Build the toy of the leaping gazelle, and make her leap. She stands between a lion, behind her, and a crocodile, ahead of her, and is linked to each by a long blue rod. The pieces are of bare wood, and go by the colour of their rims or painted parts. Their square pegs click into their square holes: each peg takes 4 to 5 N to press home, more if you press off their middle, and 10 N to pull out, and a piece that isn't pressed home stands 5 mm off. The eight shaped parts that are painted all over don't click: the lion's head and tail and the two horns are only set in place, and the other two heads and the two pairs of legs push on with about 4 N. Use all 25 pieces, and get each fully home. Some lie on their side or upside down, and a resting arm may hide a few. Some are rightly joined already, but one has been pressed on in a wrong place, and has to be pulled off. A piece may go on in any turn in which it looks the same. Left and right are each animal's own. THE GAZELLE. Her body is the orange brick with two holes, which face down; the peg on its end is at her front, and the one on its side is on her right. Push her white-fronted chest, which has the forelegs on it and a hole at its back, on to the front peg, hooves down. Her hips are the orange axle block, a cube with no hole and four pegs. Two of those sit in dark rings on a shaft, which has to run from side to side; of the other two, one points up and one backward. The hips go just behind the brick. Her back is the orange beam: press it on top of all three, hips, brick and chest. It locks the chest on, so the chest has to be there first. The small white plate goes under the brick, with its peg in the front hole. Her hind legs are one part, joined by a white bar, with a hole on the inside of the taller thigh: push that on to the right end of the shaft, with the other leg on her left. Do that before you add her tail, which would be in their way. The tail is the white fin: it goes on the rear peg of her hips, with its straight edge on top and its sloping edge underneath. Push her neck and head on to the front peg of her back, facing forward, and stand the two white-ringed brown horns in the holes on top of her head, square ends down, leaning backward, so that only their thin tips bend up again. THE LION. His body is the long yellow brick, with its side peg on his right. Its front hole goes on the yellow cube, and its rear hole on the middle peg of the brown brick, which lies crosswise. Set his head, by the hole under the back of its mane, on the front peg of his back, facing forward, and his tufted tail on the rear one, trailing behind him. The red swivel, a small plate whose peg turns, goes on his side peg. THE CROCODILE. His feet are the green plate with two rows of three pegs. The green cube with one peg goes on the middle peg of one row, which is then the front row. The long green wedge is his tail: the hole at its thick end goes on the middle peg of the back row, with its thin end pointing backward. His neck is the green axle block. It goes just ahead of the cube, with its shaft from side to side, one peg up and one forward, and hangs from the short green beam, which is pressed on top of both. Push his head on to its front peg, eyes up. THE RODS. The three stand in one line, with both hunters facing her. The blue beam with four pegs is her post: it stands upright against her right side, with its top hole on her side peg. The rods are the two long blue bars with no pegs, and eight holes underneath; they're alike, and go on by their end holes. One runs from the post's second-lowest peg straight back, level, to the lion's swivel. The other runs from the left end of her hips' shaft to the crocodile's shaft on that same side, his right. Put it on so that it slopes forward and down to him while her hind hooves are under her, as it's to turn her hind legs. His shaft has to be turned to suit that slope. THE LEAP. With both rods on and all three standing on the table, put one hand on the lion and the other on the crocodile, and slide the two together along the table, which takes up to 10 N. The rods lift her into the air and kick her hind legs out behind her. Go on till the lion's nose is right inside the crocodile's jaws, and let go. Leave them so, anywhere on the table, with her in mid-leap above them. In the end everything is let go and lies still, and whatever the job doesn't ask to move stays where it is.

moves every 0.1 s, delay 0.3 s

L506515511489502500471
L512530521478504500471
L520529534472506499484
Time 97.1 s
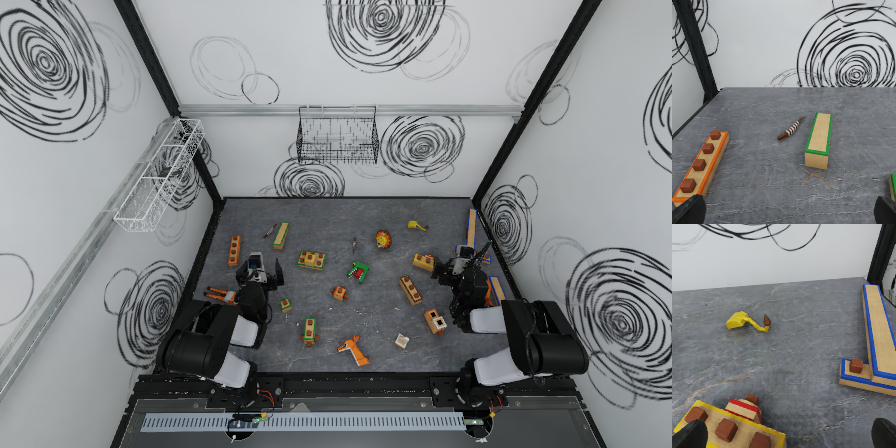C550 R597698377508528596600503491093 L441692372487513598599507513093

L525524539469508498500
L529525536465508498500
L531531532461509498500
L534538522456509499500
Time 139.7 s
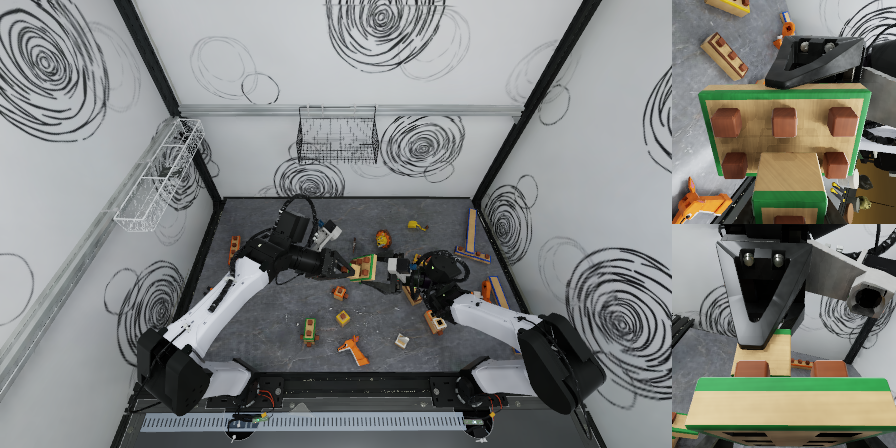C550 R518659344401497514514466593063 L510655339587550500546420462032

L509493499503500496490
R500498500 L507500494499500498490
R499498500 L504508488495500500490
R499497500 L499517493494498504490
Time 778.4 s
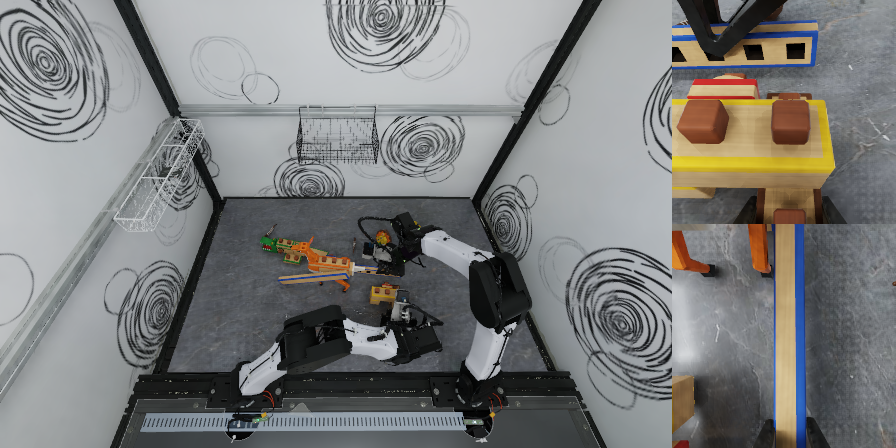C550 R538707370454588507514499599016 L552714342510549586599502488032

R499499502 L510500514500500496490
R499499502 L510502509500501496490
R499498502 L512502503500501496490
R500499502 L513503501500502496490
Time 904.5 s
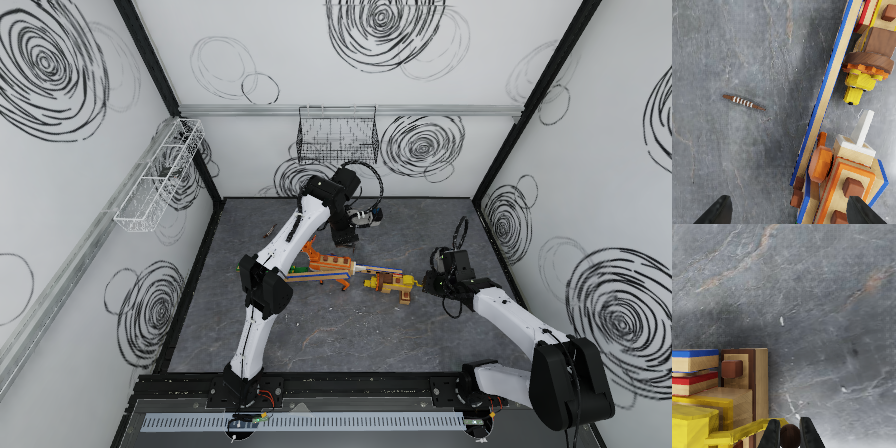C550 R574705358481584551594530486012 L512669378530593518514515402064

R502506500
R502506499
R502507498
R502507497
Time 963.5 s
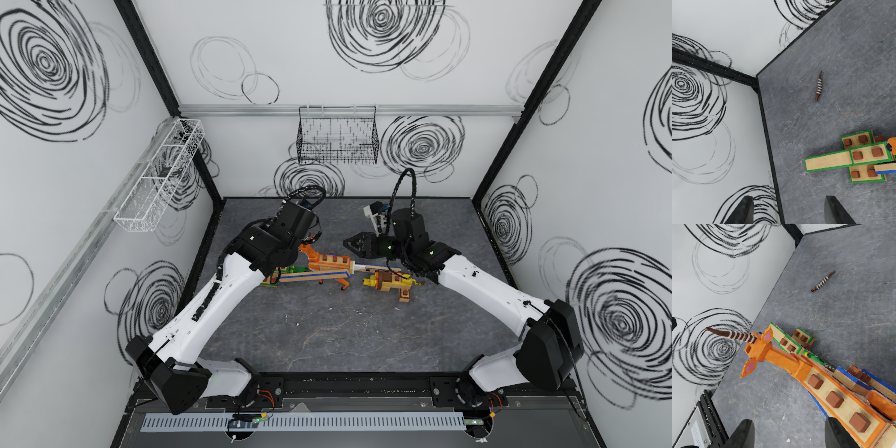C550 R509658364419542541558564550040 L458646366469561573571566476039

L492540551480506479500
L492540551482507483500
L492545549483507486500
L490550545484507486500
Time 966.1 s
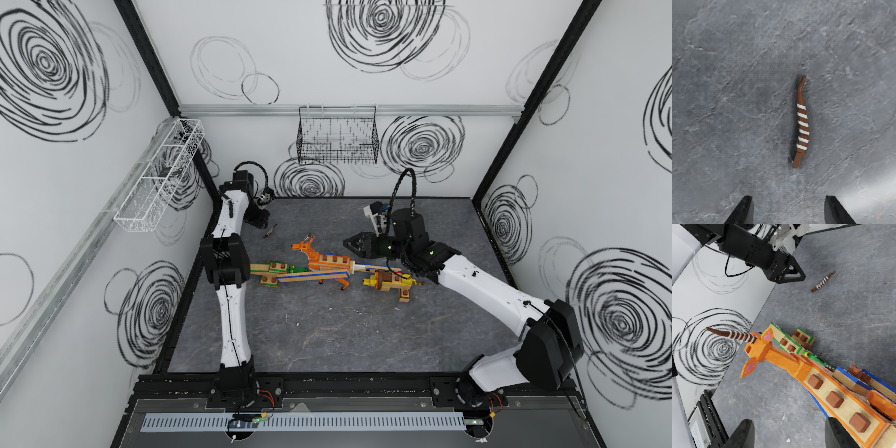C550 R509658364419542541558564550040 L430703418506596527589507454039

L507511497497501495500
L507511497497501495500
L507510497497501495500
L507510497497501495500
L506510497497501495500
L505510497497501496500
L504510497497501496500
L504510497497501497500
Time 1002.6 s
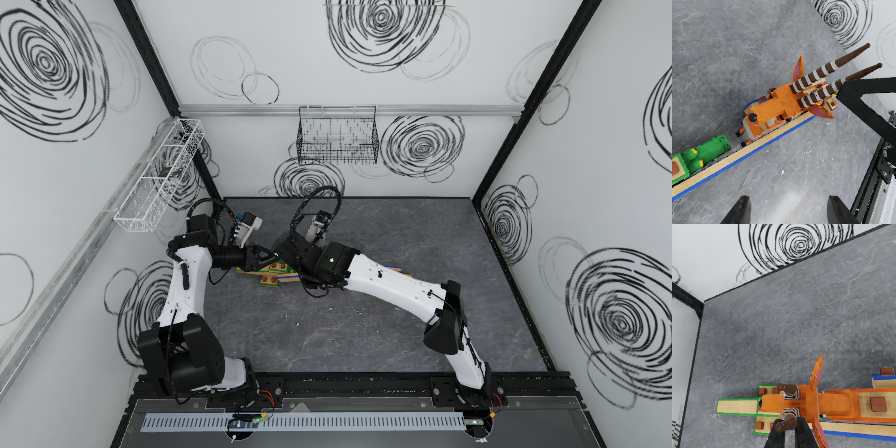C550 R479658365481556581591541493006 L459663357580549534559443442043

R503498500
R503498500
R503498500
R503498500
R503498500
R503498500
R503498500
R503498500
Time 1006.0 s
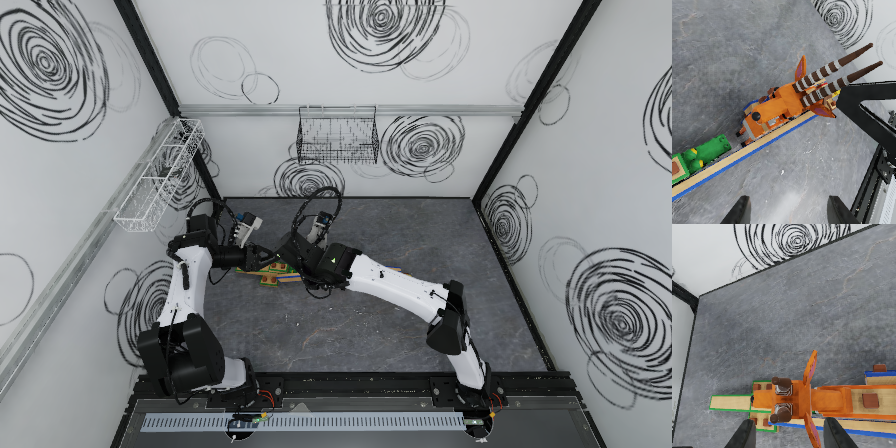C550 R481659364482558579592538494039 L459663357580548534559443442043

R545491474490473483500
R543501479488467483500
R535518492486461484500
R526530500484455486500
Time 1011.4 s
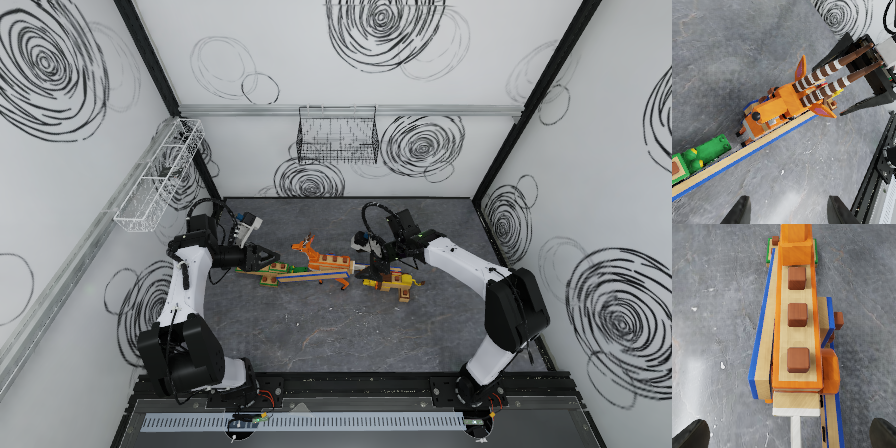C550 R516687364423564507509500600091 L459663357580548534559443442043

R486515507
R489513507
R491510507501503499500
R492509506
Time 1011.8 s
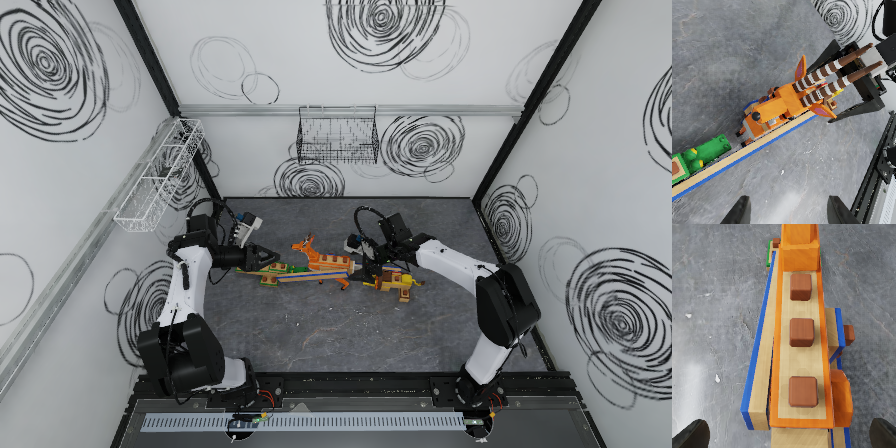C550 R512689365422563507509500600091 L459663357580548534559443442043

R492508506
R492510506
R494509505
R496507505
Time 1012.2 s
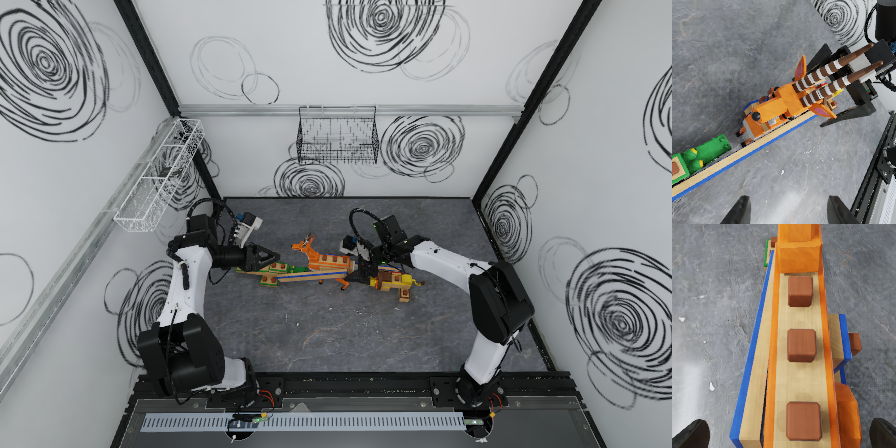C550 R508691365422563508509499600091 L459663357580548534559443442043

R497504505
R498504505
R499504505
R499504504
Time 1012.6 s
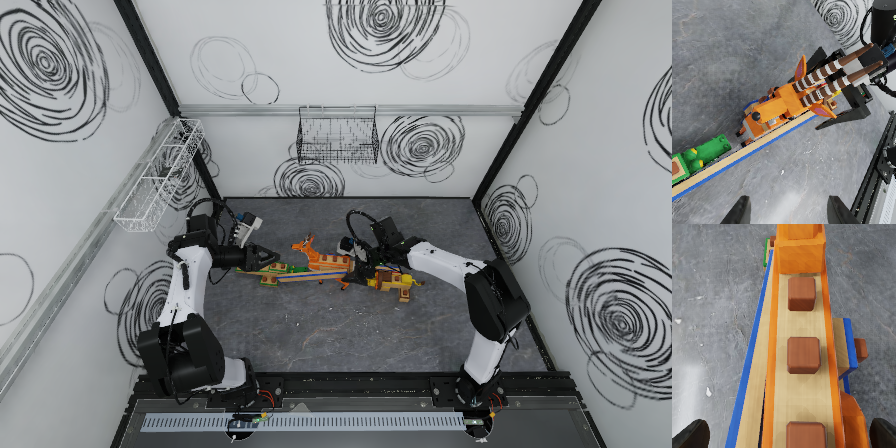C550 R507693365423563508510500600091 L459663357580548534559443442043

R499504504
R499505504
R499505504
R499504504
R499505504
R499505504
R499505504
R499505504
R499505504
R499504503
R499502503
R500500502
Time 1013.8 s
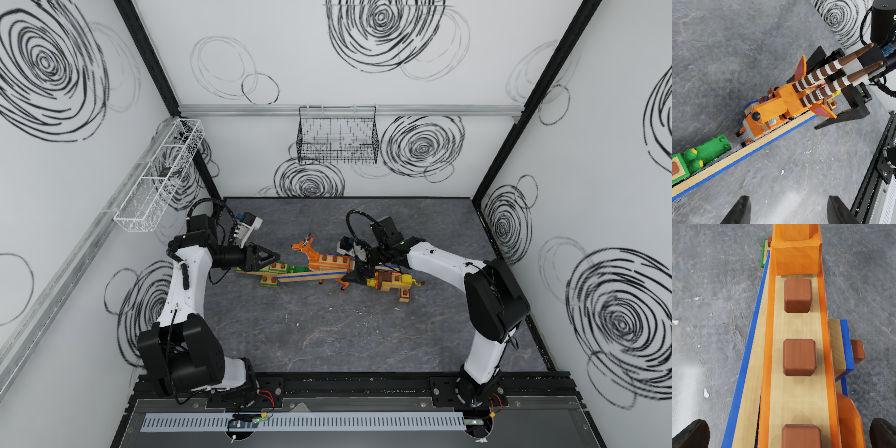C550 R507693366423563508510499599091 L459663357580548534559443442043

hold
hold
hold
hold
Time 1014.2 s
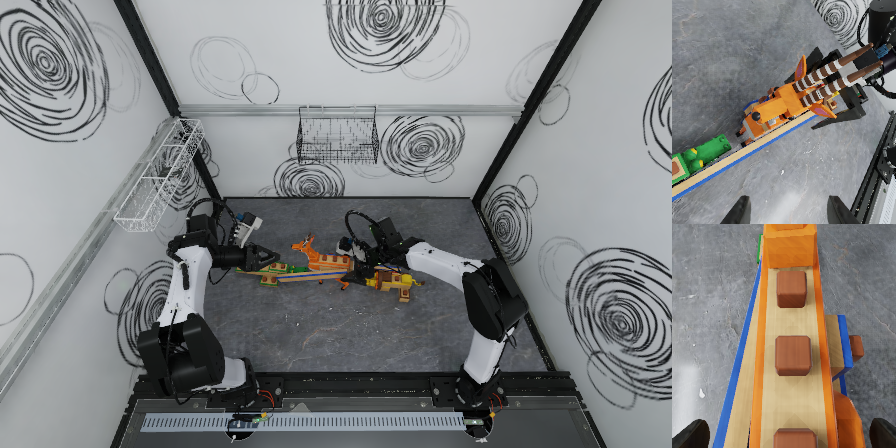C550 R507694366424564509512499599091 L459663357580548534559443442043

R500499500500500501460
R500498500500500501460
R500499500500500501479
R500499501501500501487
R500499500501500500487
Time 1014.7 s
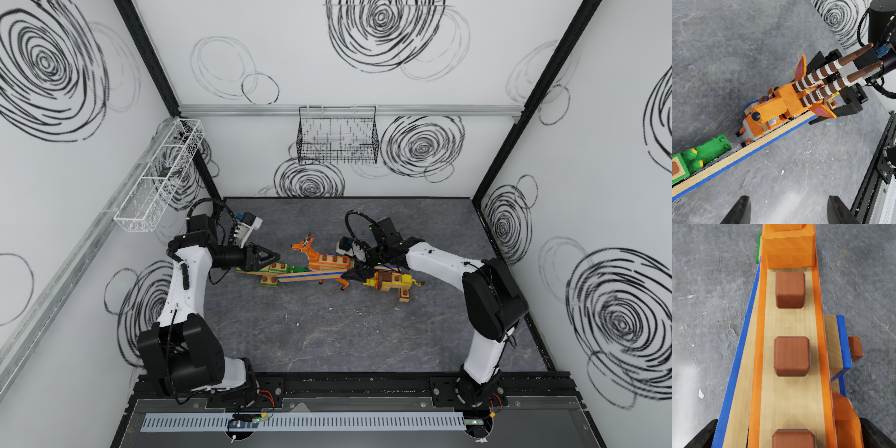C550 R507694366423564509512499599064 L459663357580548534559443442043

R500499500501500501487
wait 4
R500499500500500500528
R500499500500500500528
R501499500500500500519
hold
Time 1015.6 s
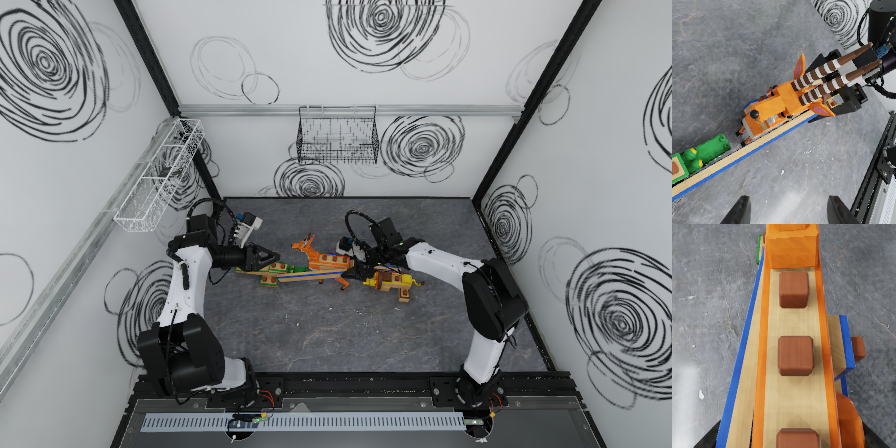C550 R507694367423563510512499599072 L459663357580548534559443442043

hold
hold
R514494495498499499500
R526488491496498498500
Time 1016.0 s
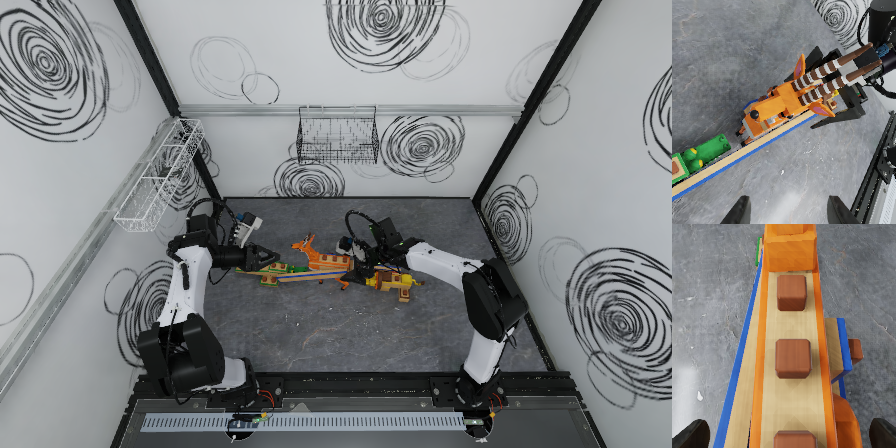C550 R507694367423563510512499599091 L459663357580548534559443442043

R533473492498498500500
R535457496500499504500
R510443504505500515500
R486439510508501524500
R462444508507499530500
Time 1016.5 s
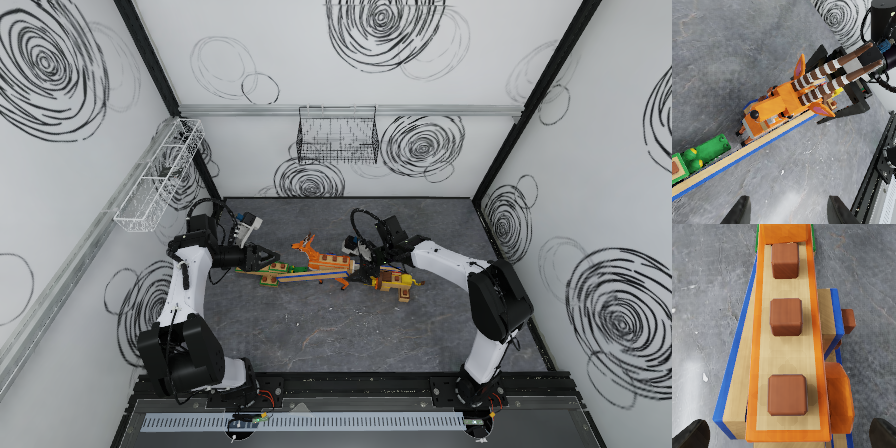C550 R513692367425565509513501599091 L459663357580548534559443442043

R450449503505498534500
R449461494503495529500
R454473491501494523500
R465488494499495514500
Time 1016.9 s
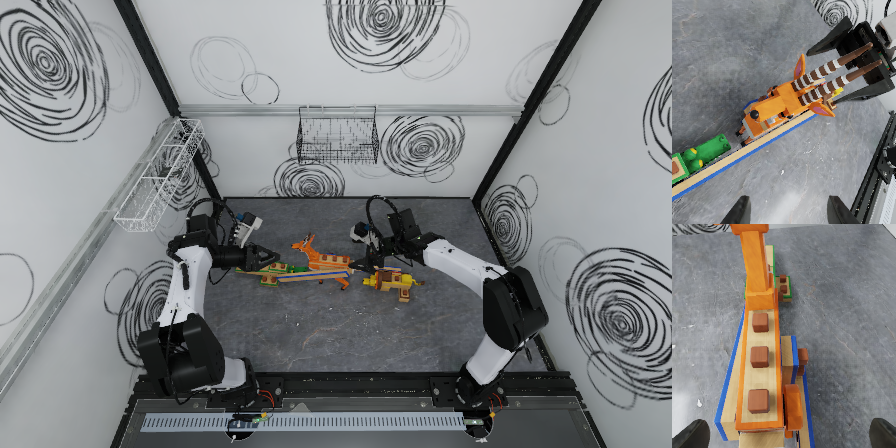C550 R509678371413546517517497598091 L459663357580548534559443442043

R474498495498497508500
R485499497499498504460
R492497499500499503460
R496495501501499502476
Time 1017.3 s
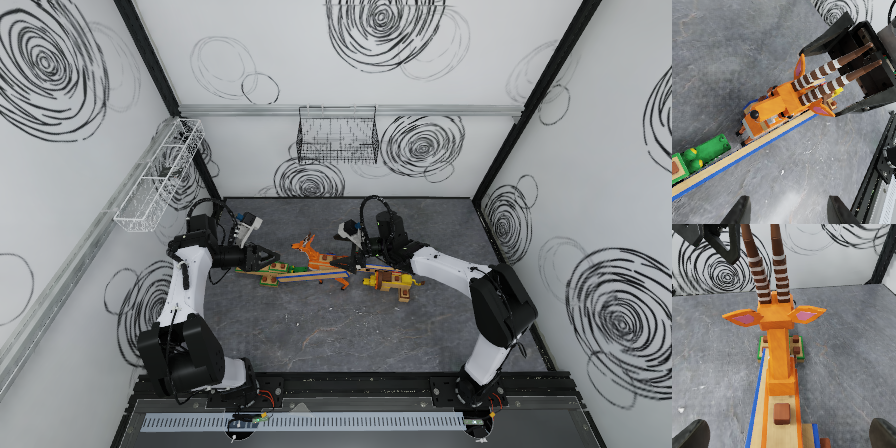C550 R497674369406531513513499599091 L459663357580548534559443442043

R497496501
R498497501
R498497501
R498497501
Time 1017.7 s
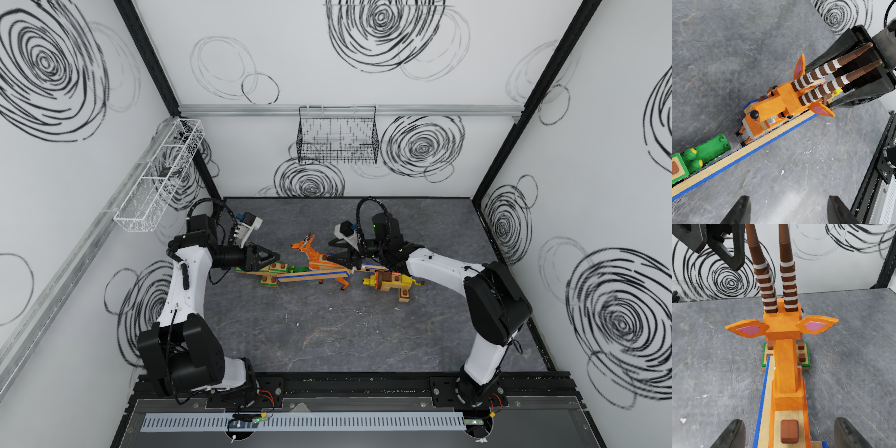C550 R495674368405529512513499599049 L459663357580548534559443442043

R498497501
R498497501
R498497501
R498496501
R498495501
R499495500
R499496500
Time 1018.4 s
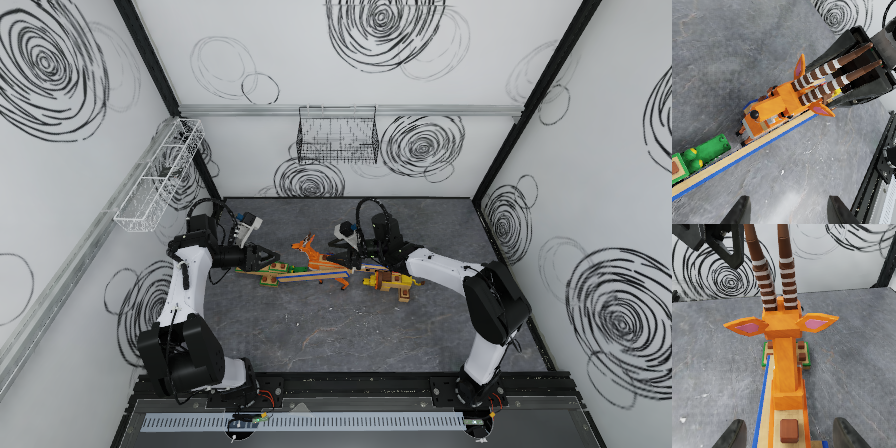C550 R495674368405529512513500599049 L459663357580548534559443442043

R499497500
R499497500
R499497500
R499497500
R499497500
R499497500
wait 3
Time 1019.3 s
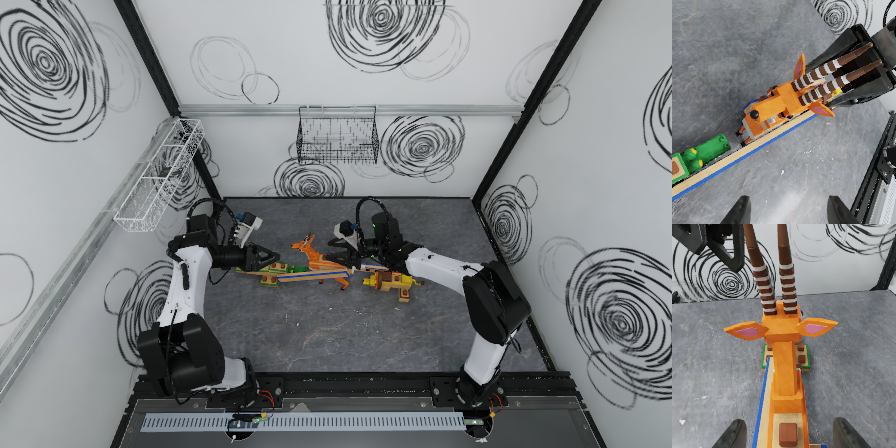C550 R495673368405529512512499599049 L459663357580548534559443442043

hold
R493503501
R485506502
R479508502
R479509502
R483506504
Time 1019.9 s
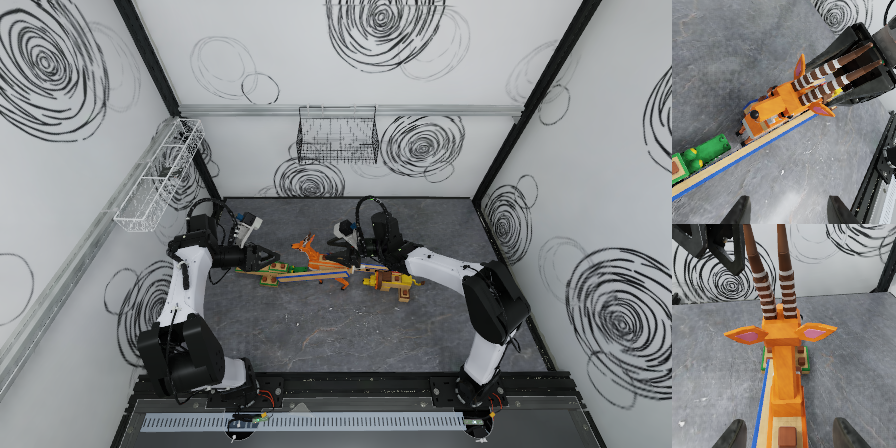C550 R493673369405528511511499599049 L459663357580548534559443442043

R487504506500503500500
R490503507500504500500
R491503507500504500500
R492504506500504499500
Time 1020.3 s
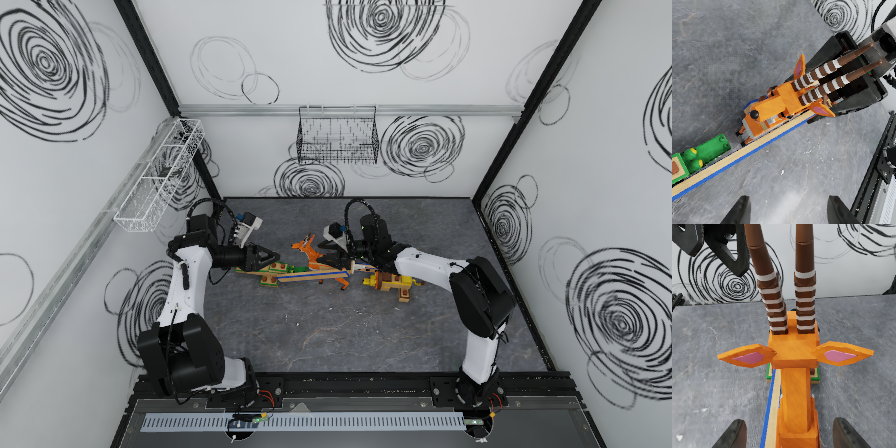C550 R487676368404528508509500600049 L459663357580548534559443442043

R492504505501503499500
R492504505501503499500
R494504505501503499500
R496504505500503499500
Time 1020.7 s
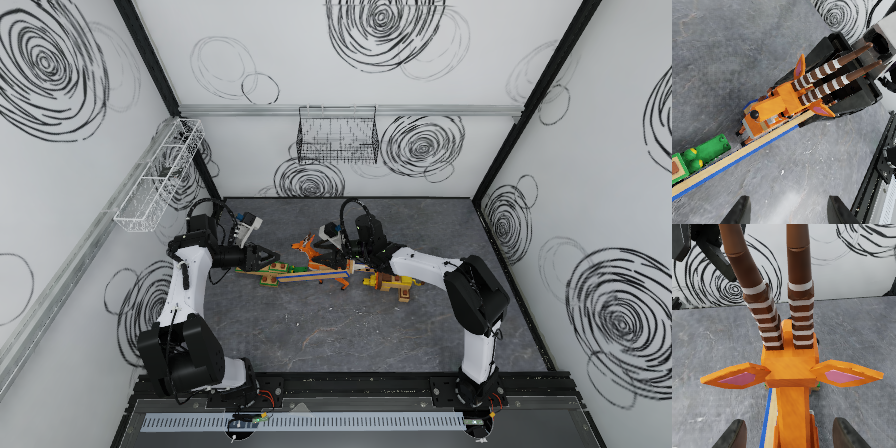C550 R483676369404528509509500600049 L459663357580548534559443442043

R499503505500503499500
R500502505501503499500
R500502505501503499500
R500502505501503499500
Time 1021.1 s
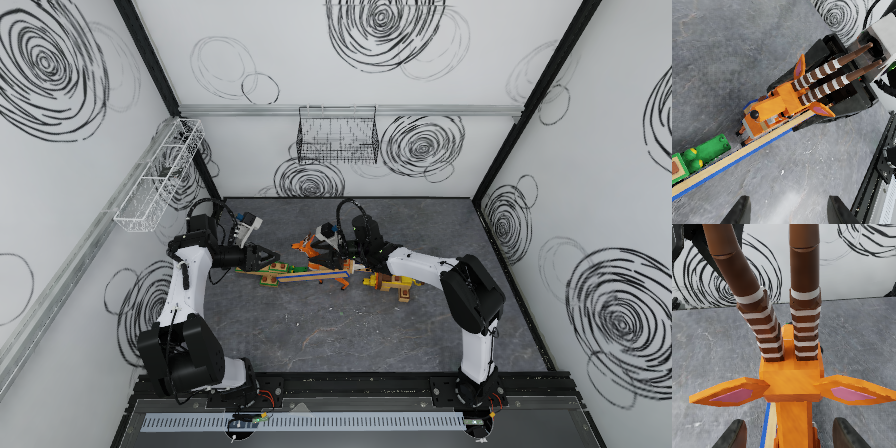C550 R481677369404528509509500600049 L459663357580548534559443442043

R500502505501503499500
R500502504501503499500
R500502504
R500502503
R500502503
R500502502
R500502502
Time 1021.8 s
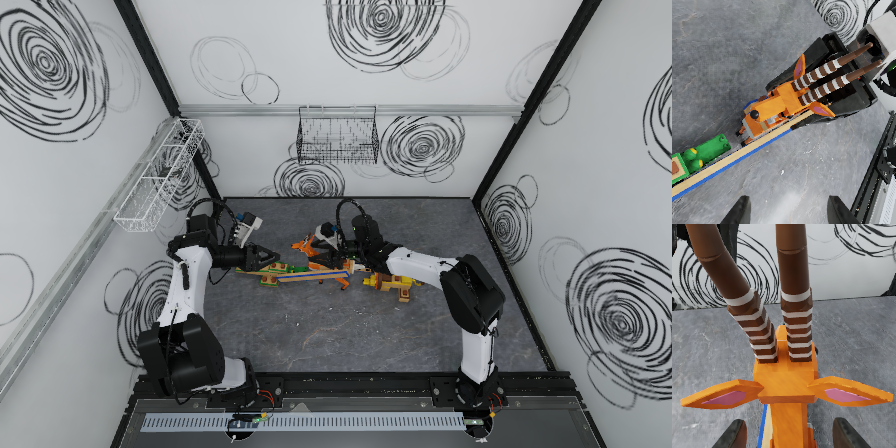C550 R481677369405528510511500599049 L459663357580548534559443442043

R500502502
R500502502
R500502502
R500502502
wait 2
R500500500500500500460
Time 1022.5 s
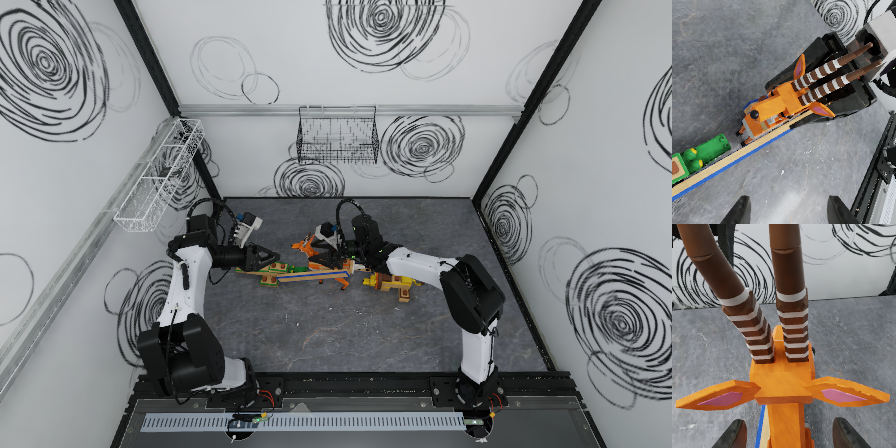C550 R481677370405528511512500599049 L459663357580548534559443442043

R500500500500500500460
R500500500500500500478
R501500500500500500491
R501500500500500500491
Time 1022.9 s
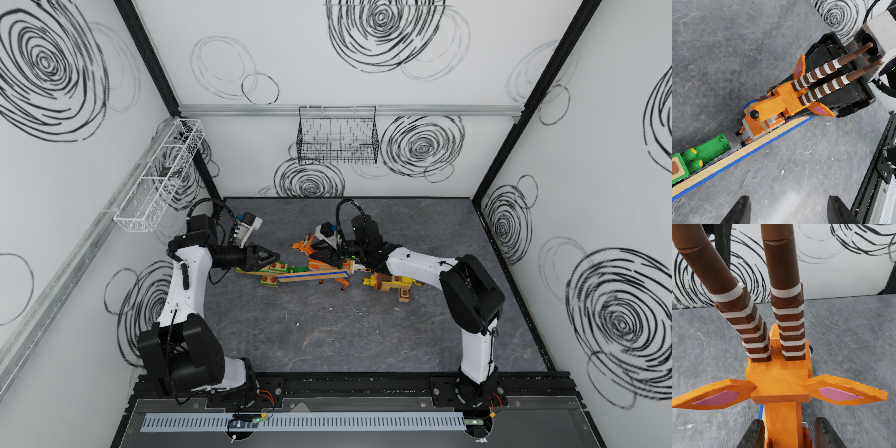C550 R481677370405528512512500599017 L459663357580548534559443442043

R501500500500500500491
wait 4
R502511499497500497490
R505522498494500494490
R507535496491501490490
R510547494488502487490
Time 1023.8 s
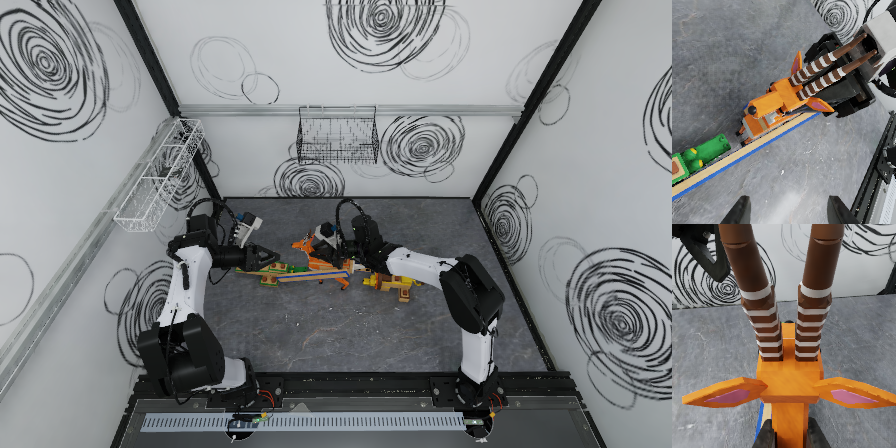C550 R481677370405528512512500599016 L459663357580548534559443442043

R513559491485502484490
R517570489481503481490
R517569489482503481490
R516567489482502481490
R516567489482502481490
R516567489482502481490
R511545493488501488490
R505524497494500494490
R503510498498500498490
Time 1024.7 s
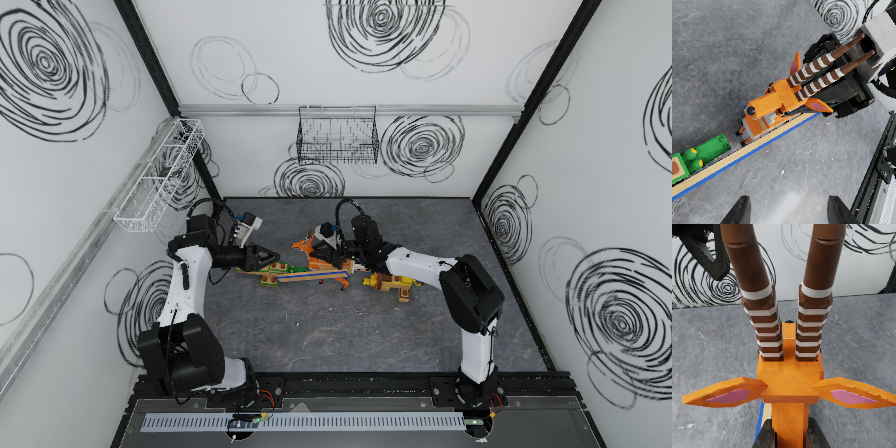C550 R481678370405529511512500599016 L459663357580548534559443442043

R500497499501499501490
R501498500
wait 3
R501499499501499500534
R500500499501499500534
R500500499500499500524
hold
hold
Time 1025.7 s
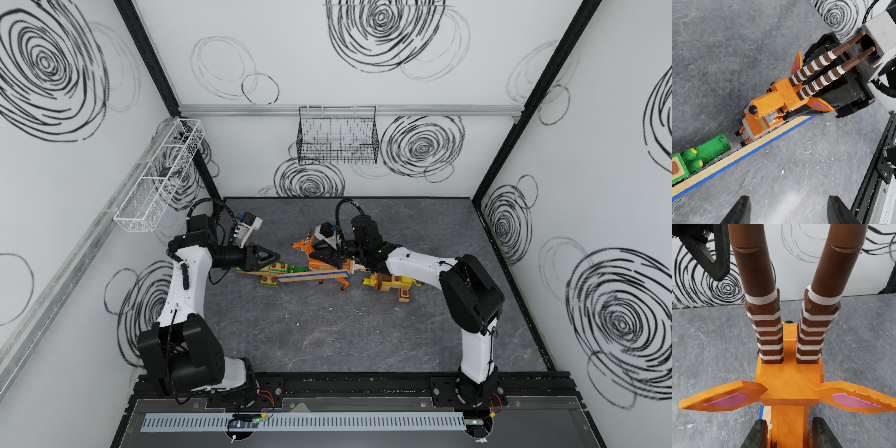C550 R481678370405529511512500599049 L459663357580548534559443442043

hold
R509498498 L498493499484493499521
R518496498 L496486498469486498521
R531497495500497498500 L491481505460479499511
R542495494500495496500 L488484510456474501500
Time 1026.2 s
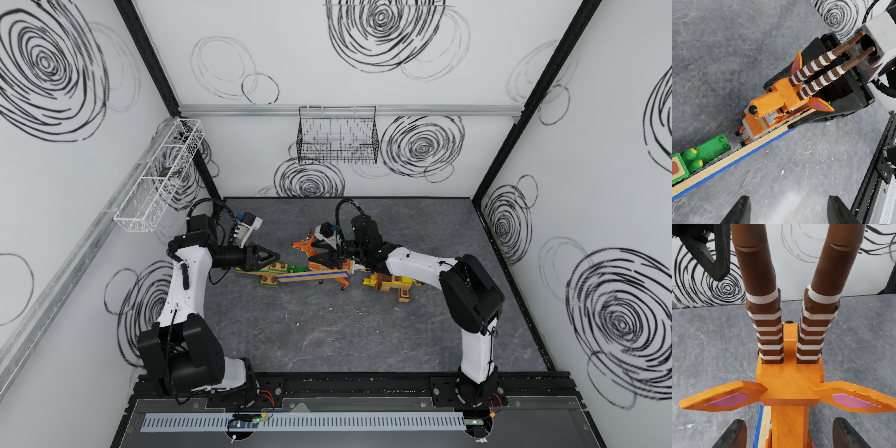C550 R481678370405529511512500599049 L459663357580549534559442444052

R554489493502493496500 L486502513453470502500
R562491492502490495500 L484516515451467503500
R569493489501489495500 L482528515451464504500
R572494487500489496500 L480532516452462505500
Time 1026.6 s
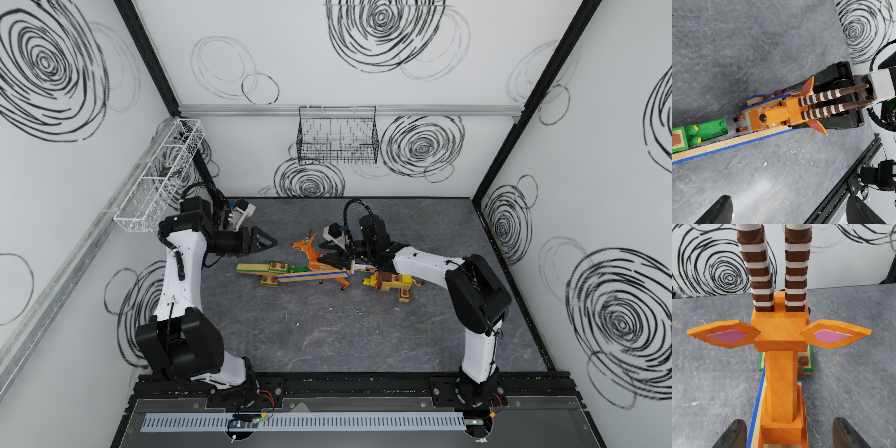C550 R490679371405531510510500599049 L456654361574559533567431473063

R572496484500491497500 L480532515455460507500
R571496482500493497500 L479530515458458508500
R568507484499496494513 L478530515461456510500
R566517487498499491513 L477530515462454512500
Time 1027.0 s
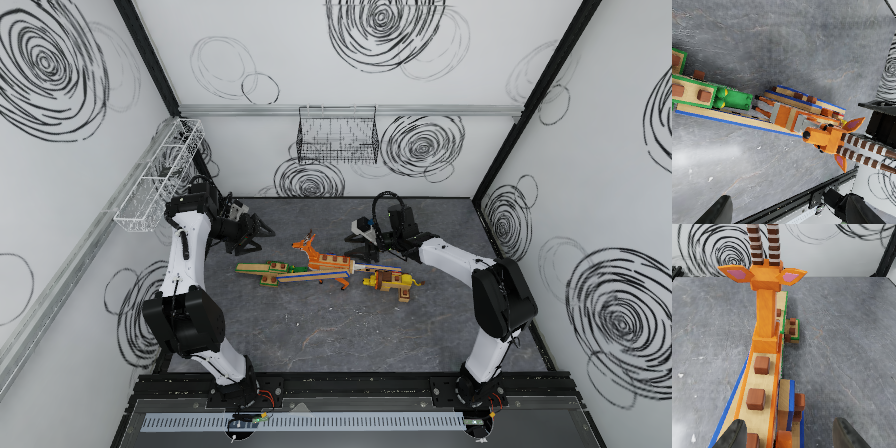C550 R514675373407535507506494600049 L451661369560576524569436534063

R565523485496500488507 L477534517466455513500
R565523483496500488500 L477537517470456513500
R565519477495499488500 L480549510472460513500
R565518473494498488500 L482557506474464513500
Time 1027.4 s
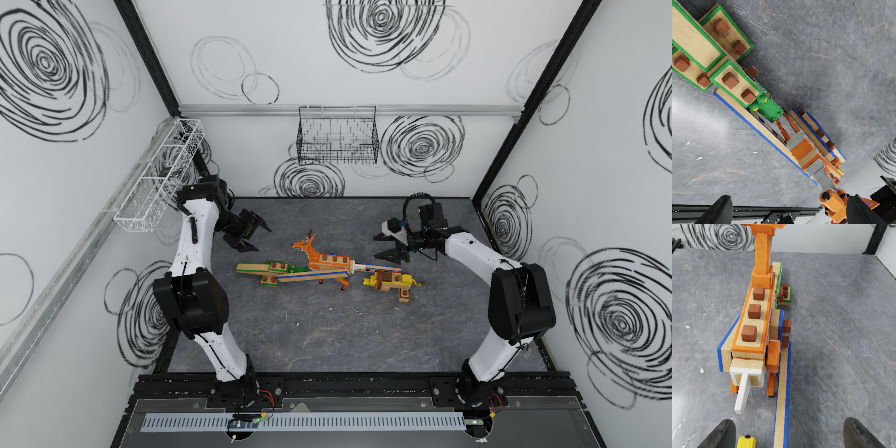C550 R537679374410542510508493599061 L446668375544588516551460577063

R562517469493497491500 L488561500478472511500
R559516466493495494500 L493563495481479510500
R554522464493496499500 L498551493487487507500
R549525463494497503500 L501538495491493506500
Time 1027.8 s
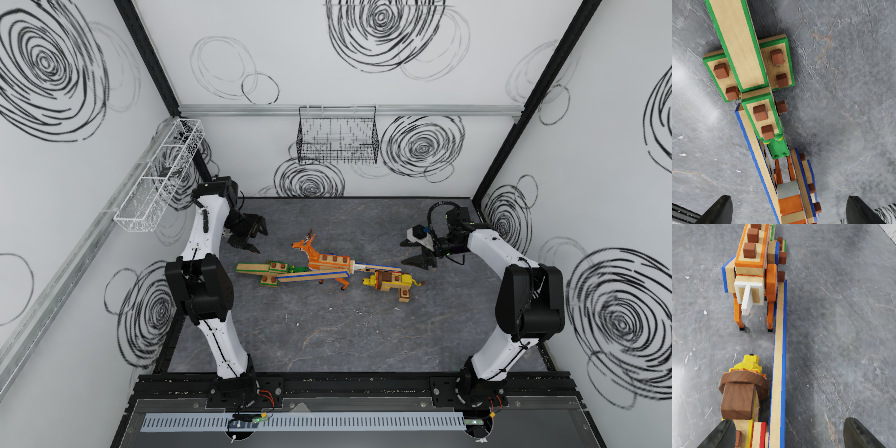C550 R558684371415551514511491599061 L442682378532595506523486596063

R536526464494499505500 L500523497495497505500
R525526465492500506500 L499515497496499504500
R506518470491499506500 L498512496495499504500
R494510476491499505500 L498510495495500504500
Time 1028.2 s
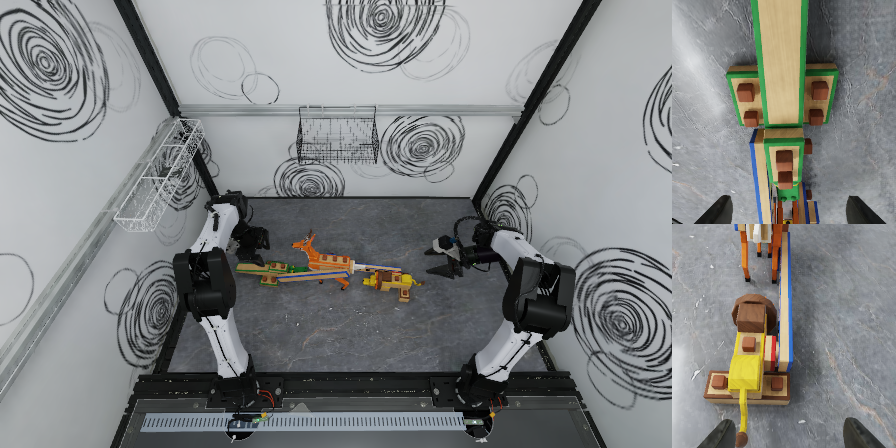C550 R577692365416553516513491599061 L443694375529596499514497599063

R490503480491499504500 L498510495495500504500
R491499484492499504500 L498510495495500504500
R493496487493499504500 L498510495495500504500
R494496487493500504500 L498510495495500504500
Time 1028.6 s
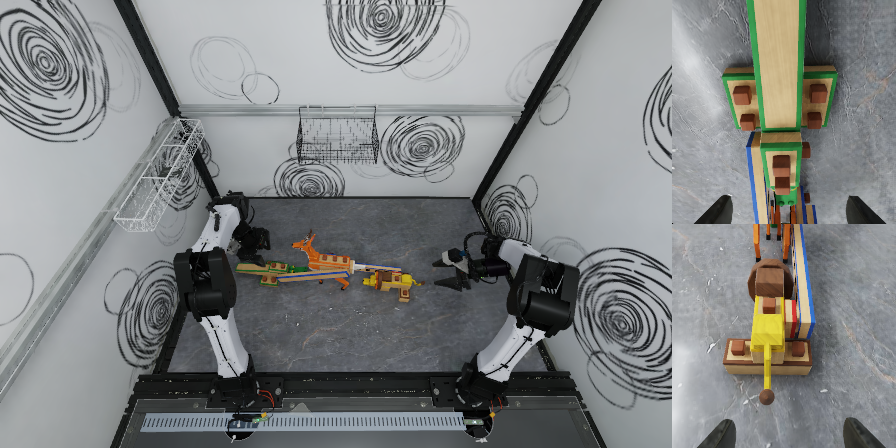C550 R580697361415551515513493599061 L443694376529596499514496599063

R494496488493500504500 L498510495495500504500
R494496487493500504500 L498510495495500504500
R494496487493500504500 L499509495496500503500
R494496488493500504500 L499507496496500502500
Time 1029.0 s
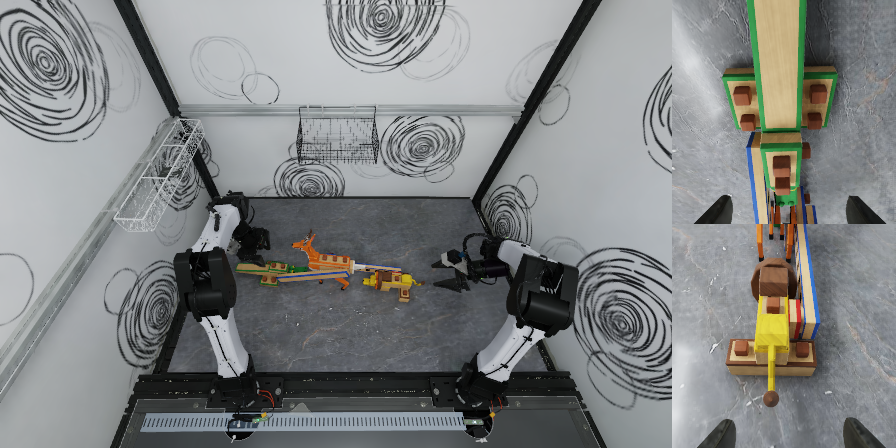C550 R580697361415551514513493599061 L443695376528596499514497599063

R494496487493500504500 L499504497
R494496487493500504500 L499502498
R494496487493500504500 L499500498
R494496487492500504500 L500499498
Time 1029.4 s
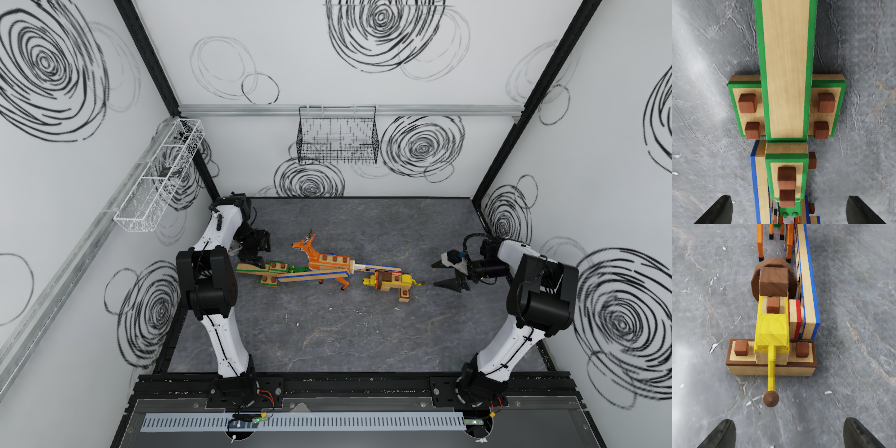C550 R580697361415551514513493599061 L442697375525597496514500599063

R494496487492500504500 L500499498
R494496488493500504500 L500499498
R494496489493500504500 L500499498
R494496489493500504500 L500499498
R494496489493500504500 L500499498
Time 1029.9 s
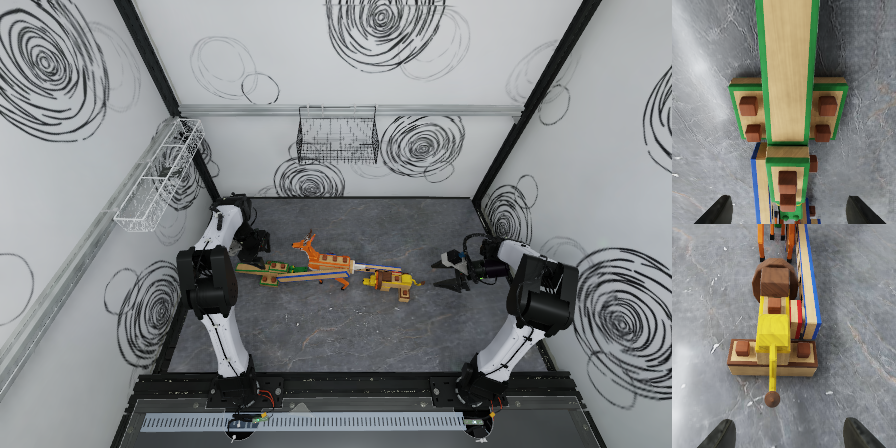C550 R580697360415551514512493599061 L442697375525597496514500599063

R494496489493500504500
R494496489493500504500
R495497490494500503500
R496497492495500503500
R497498495497500502500
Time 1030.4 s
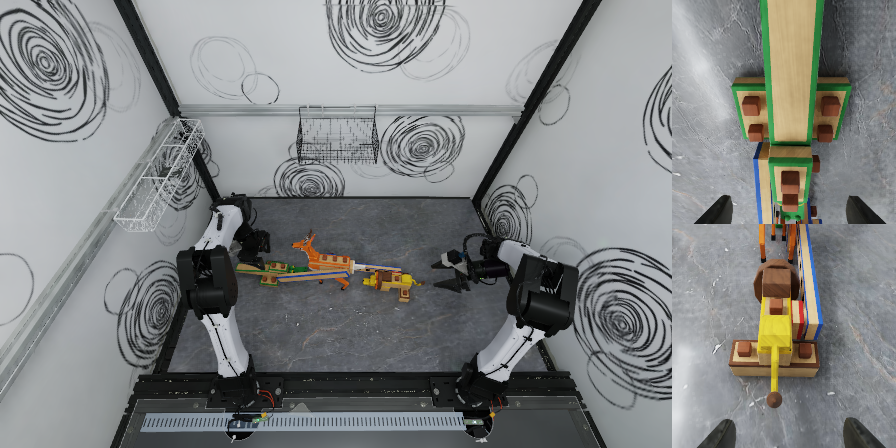C550 R579697360415551513512494599061 L442697374525597495514501599063

R498498498
R498499498
R499499499
R492503500 L501507502
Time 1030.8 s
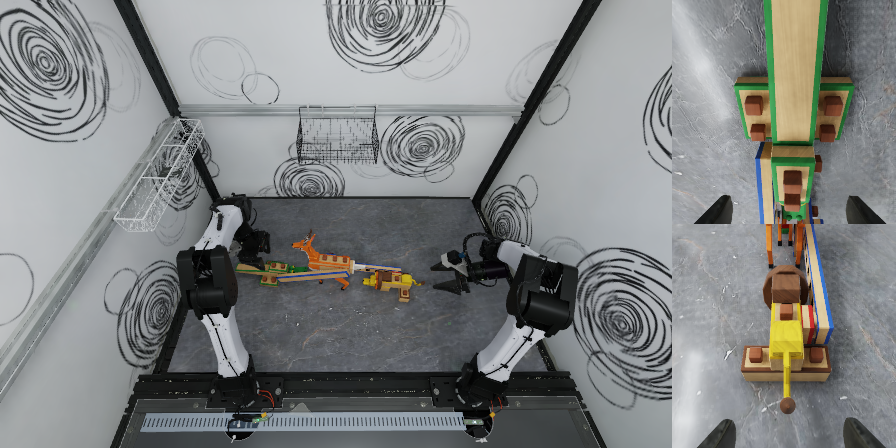C550 R578697358414550511512499599061 L442697374525597495514502599063

R486508501499500500500 L502516501
R477514503 L505527502
R475515506 L507535501
R483509509503502499500 L505529503
R486505512504503500500 L504523505503499500500
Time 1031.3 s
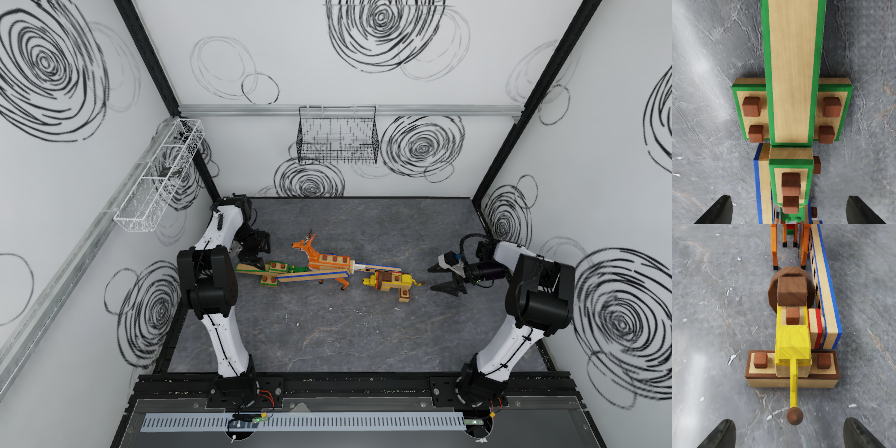C550 R574700357413549508510502600061 L443700374525597494514502599063

R488502513505504500500 L502518506504499500500
R486502511505503500500 L503516504503499500500
R487501510505502500500 L503514503
R490498512505503500500 L503510503
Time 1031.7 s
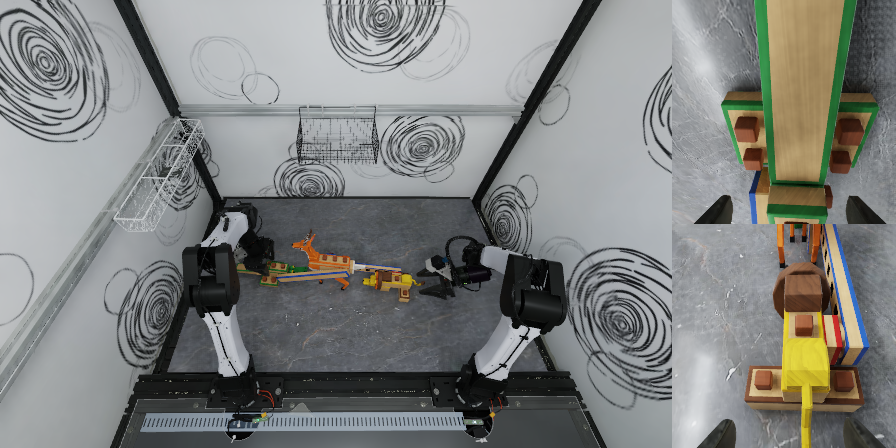C550 R568705357413550507510503599061 L444707373525597494514503599063

R492497511505503500500 L502508501
R492497510504502500500 L501507500
R492497509505502501500 L501506499
R493497509504502501500 L501506499
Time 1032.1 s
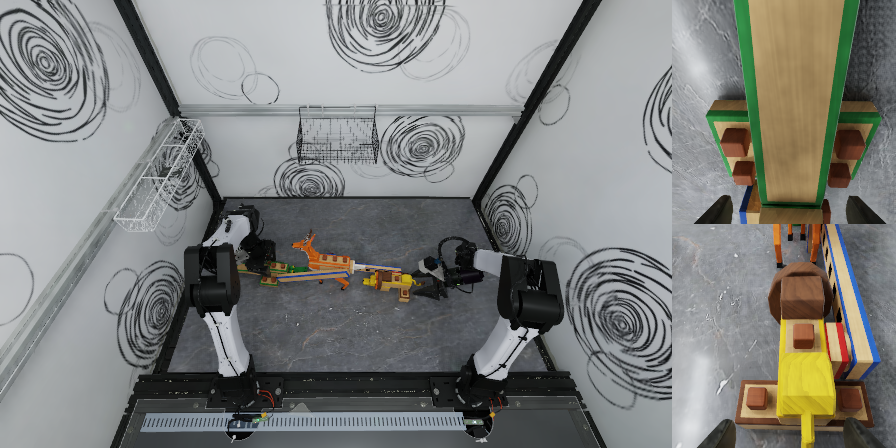C550 R564707357414550507510503599061 L445709374525597495514501599063

R494497507504502501500 L501505499
R497494508504502501500 L501505499
R498493508504502501500 L501505499
R500493507504501501500 L501505499
